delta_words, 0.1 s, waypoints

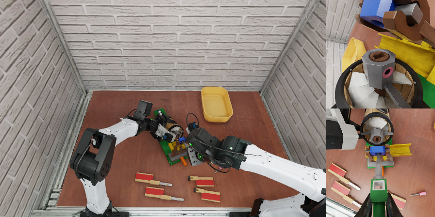R 123 696 347, -24 84 49, 93 6 37, 22. L 43 770 500, 82 54 17, -37 74 -56, 71. Camera 901, 0 77 63, 100 0 0

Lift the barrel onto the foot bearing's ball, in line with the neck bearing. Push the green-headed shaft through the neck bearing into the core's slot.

R up 7 near 4 tipleft 1 close 22 L left 1 down 2 tipnear 1 close 42
